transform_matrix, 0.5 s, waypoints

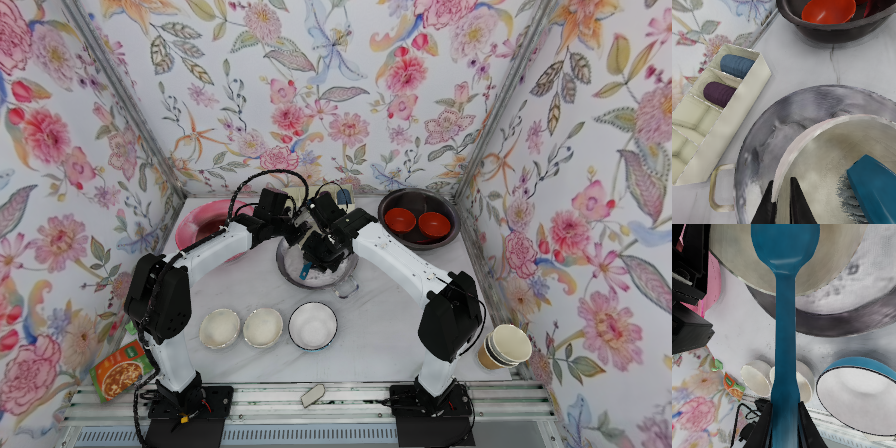R 295 4 203, 14 49 -86, -37 -78 -51, 19. L 449 21 172, 52 -55 -65, -83 -50 -25, 10. Camera -125 -64 872, 64 0 -77, -1 -100 0
right matrix: 0.919 -0.368 0.140 0.295 -0.387 -0.779 0.493 0.004 -0.073 -0.508 -0.859 0.203; gripper: 0.019
left matrix: 0.188 -0.831 0.523 0.449 -0.674 -0.497 -0.547 0.021 0.714 -0.250 -0.654 0.172; gripper: 0.010

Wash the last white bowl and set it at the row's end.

right matrix: 0.923 -0.360 0.138 0.273 -0.379 -0.782 0.494 -0.013 -0.070 -0.508 -0.858 0.241; gripper: 0.000
left matrix: 0.196 -0.830 0.522 0.449 -0.676 -0.500 -0.542 0.021 0.711 -0.247 -0.659 0.172; gripper: 0.000
